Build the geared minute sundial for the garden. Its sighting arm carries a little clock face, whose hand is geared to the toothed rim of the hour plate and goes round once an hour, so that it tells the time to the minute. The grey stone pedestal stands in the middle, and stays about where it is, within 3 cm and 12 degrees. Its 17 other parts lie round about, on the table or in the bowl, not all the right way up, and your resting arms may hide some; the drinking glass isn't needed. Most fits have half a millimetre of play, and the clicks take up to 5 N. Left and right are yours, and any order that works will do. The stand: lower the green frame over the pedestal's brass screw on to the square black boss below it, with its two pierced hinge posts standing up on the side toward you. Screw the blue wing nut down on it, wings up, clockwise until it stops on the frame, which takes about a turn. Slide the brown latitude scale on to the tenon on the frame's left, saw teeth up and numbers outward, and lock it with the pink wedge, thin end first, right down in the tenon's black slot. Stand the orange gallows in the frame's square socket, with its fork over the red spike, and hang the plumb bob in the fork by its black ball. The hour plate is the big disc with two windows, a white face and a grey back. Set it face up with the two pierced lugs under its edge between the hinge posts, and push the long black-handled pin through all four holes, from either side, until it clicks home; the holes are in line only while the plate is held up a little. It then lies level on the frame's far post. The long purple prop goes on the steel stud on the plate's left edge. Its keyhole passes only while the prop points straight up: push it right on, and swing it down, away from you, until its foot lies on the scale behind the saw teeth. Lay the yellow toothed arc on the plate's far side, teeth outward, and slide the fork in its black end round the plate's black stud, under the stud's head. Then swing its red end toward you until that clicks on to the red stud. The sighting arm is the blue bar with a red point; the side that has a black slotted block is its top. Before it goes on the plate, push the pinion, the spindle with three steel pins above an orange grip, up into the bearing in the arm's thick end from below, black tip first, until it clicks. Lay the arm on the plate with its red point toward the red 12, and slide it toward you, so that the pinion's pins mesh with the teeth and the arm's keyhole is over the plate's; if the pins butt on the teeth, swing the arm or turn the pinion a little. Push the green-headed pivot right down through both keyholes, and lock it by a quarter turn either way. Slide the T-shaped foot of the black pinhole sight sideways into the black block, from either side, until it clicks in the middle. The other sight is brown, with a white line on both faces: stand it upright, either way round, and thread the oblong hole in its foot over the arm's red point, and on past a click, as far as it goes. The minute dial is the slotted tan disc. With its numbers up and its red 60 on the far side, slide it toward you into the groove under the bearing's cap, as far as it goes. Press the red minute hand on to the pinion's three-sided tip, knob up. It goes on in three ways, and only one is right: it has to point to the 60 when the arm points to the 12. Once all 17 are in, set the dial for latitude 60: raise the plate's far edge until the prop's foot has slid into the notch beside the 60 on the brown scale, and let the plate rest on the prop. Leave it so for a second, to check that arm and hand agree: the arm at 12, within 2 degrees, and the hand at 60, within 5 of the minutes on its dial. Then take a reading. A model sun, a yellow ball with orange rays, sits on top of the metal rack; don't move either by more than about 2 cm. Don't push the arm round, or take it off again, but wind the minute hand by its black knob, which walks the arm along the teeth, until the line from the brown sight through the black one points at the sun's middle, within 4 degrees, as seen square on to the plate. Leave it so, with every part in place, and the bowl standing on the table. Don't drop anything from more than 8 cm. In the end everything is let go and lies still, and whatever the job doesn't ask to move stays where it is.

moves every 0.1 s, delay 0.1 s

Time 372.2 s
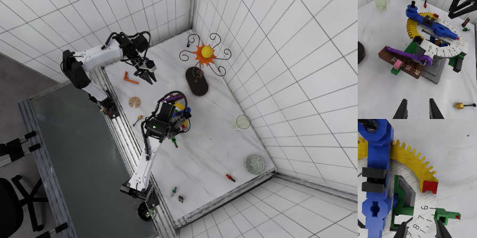C580 R497699271526596510552495415034 L466696335556551435437476426025

R493511455491486512500
R493509469493489509500
R493510469493489509500
R493513465493488510500
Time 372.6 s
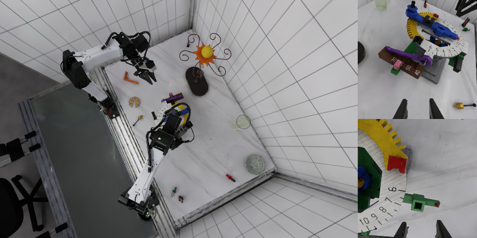C580 R497701259519598506560494420034 L466696335556551435437476426025

R494515456491488512500
R495510467494490510500
R493509468494489510500
R492512465493488510500
